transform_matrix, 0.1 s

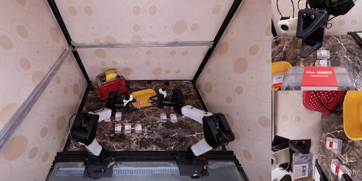R 345 -60 194, 28 93 -22, 7 -25 -97, 59. L 307 52 194, 4 -99 -9, -100 -4 -4, 68. Camera -140 57 880, 65 0 -76, 0 -100 -1
right matrix: 0.957 0.065 0.283 0.345 -0.260 -0.247 0.934 -0.060 0.131 -0.967 -0.219 0.194; gripper: 0.059
left matrix: -0.041 -0.998 0.041 0.307 -0.093 -0.037 -0.995 0.052 0.995 -0.045 -0.092 0.194; gripper: 0.068

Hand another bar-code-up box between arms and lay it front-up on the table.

right matrix: 0.962 0.087 0.259 0.365 -0.156 -0.603 0.783 -0.068 0.223 -0.793 -0.566 0.162; gripper: 0.060
left matrix: -0.011 -1.000 0.013 0.283 -0.328 -0.008 -0.945 0.098 0.945 -0.014 -0.328 0.163; gripper: 0.027
